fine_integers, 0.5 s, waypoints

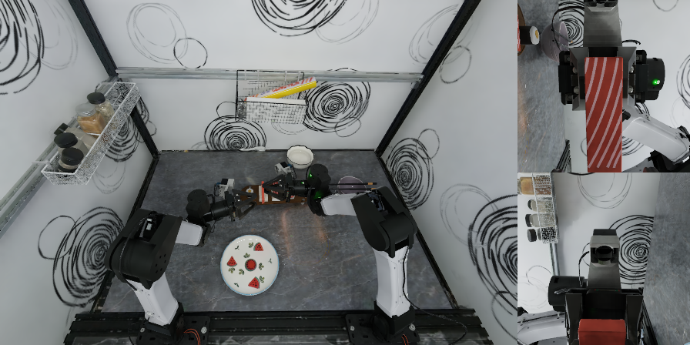R 397 30 171, 0 100 0, 0 0 -100, 24. L 346 75 170, 31 -95 0, -1 0 100, 47. Camera -57 67 800, 64 -2 -77, -1 -100 1
39744,2987,17091,-15683,-3,-45,2355,34634,7469,16967,15560,2433,2577,4703

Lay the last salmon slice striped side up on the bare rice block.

39734,2999,17090,-15687,2,-35,1316,36075,5200,17015,15543,2666,2811,4699
